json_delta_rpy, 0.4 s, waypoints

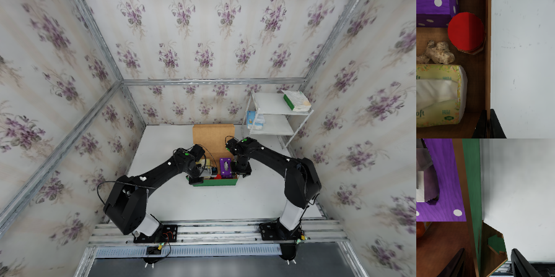R 254 -122 85, -16 -2 -99, 1 -100 2, 54. L 230 88 88, -3 -32 -95, -100 -1 4, 3. Camera -56 59 788, 64 -1 -77, -2 -100 1

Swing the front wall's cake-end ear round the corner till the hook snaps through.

{"right": {"position": {"x": 2.5, "y": 1.6, "z": 3.6}, "rotation": {"roll": 0.9, "pitch": -1.3, "yaw": 0.0}}, "left": {"grip": 0.00}}
